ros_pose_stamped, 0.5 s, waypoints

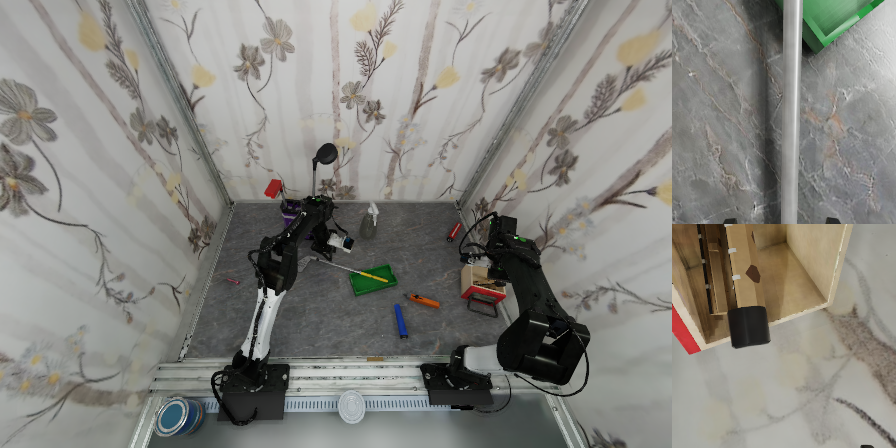R 269 -483 194, 13 -60 -79, 88 -29 36, 60. L 400 77 80, -19 -30 -94, -91 41 6, 35. Camera -112 73 897, 63 -2 -78, -1 -100 1
right_pose: {position: {x: 0.2687, y: -0.4827, z: 0.1939}, orientation: {x: 0.795, y: 0.513, z: -0.114, w: 0.303}}
right_gripper: {position: 0.0598}
left_pose: {position: {x: 0.3998, y: 0.0773, z: 0.0804}, orientation: {x: 0.539, y: -0.823, z: 0.072, w: 0.164}}
left_gripper: {position: 0.0350}

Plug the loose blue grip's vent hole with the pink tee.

right_pose: {position: {x: 0.2663, y: -0.4805, z: 0.2048}, orientation: {x: 0.794, y: 0.512, z: -0.108, w: 0.309}}
left_pose: {position: {x: 0.3994, y: 0.0814, z: 0.0821}, orientation: {x: 0.541, y: -0.821, z: 0.068, w: 0.168}}
left_gripper: {position: 0.0358}
